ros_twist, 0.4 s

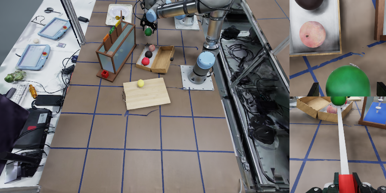R 432 -372 96, -3 86 -51, 100 4 2, 25. L 412 -16 138, 0 0 -100, 93 -36 0, 86. Camera 457 1128 1017, -2 -49 -87, -100 -2 4

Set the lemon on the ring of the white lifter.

right_twist: {linear: {x: -0.001, y: -0.009, z: 0.001}, angular: {x: 0.00, y: 0.00, z: -0.08}}
right_gripper: {position: 0.001}
left_twist: {linear: {x: 0.002, y: 0.020, z: 0.135}, angular: {x: 0.00, y: 0.00, z: 0.00}}
left_gripper: {position: 0.087}
